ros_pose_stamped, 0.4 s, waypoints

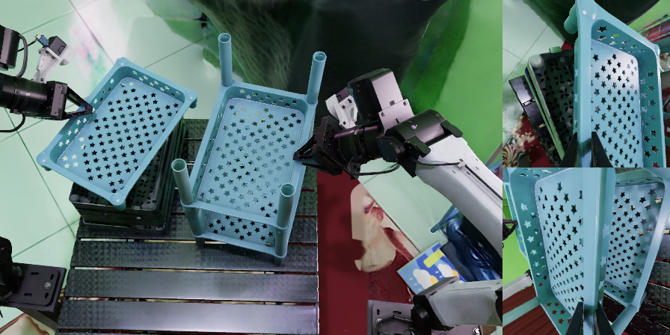R 222 -138 211, 11 71 -69, -9 -69 -72, 11. L 305 279 172, 31 -64 -71, -32 -77 55, 12. Camera -220 -93 988, 47 5 -88, 11 -99 0
right_pose: {position: {x: 0.2224, y: -0.1380, z: 0.2107}, orientation: {x: -0.918, y: 0.065, z: -0.031, w: 0.391}}
right_gripper: {position: 0.0112}
left_pose: {position: {x: 0.3050, y: 0.2789, z: 0.1717}, orientation: {x: 0.918, y: -0.103, z: 0.203, w: 0.324}}
left_gripper: {position: 0.0122}

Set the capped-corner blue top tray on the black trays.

right_pose: {position: {x: 0.2138, y: -0.1505, z: 0.1850}, orientation: {x: -0.934, y: 0.086, z: -0.002, w: 0.346}}
right_gripper: {position: 0.0000}
left_pose: {position: {x: 0.3019, y: 0.2765, z: 0.1480}, orientation: {x: 0.915, y: -0.114, z: 0.180, w: 0.343}}
left_gripper: {position: 0.0000}
